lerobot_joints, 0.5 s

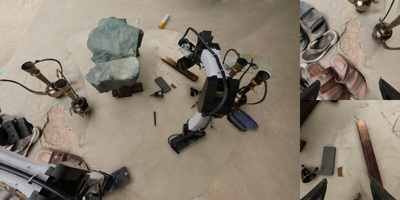R joints -35 89 76 -49 -22 -36, 346 -390 186, 58 7 -81, 12 -99 1, 67. L joints 40 89 108 -86 18 38, 278 399 310, 48 1 -88, -1 -100 -2, 92. Camera -78 51 823, 42 -23 -88, -48 -88 0
{"right_j1.pos": -35.0, "right_j2.pos": 89.2, "right_j3.pos": 75.9, "right_j4.pos": -48.8, "right_j5.pos": -22.4, "right_j6.pos": -36.0, "right_grip.pos": 72, "left_j1.pos": 40.1, "left_j2.pos": 89.4, "left_j3.pos": 108.4, "left_j4.pos": -86.3, "left_j5.pos": 17.8, "left_j6.pos": 37.7, "left_grip.pos": 100}

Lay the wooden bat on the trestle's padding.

{"right_j1.pos": -43.2, "right_j2.pos": 112.8, "right_j3.pos": 80.2, "right_j4.pos": -33.9, "right_j5.pos": -36.9, "right_j6.pos": -52.7, "right_grip.pos": 72, "left_j1.pos": 40.1, "left_j2.pos": 89.4, "left_j3.pos": 108.4, "left_j4.pos": -86.3, "left_j5.pos": 17.8, "left_j6.pos": 37.7, "left_grip.pos": 100}
